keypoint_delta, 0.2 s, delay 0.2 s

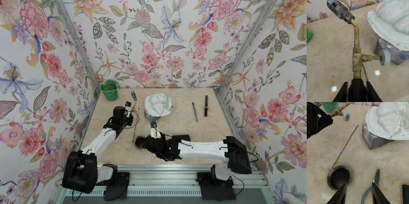R -5 726 342, -27 58 77, 95 4 31, 37. L -166 748 498, 19 62 76, 95 8 -30, 25. Camera 901, 0 77 64, 100 0 0

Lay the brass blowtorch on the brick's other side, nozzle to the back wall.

R492525527515486519508480512 L455566584477474526525479509
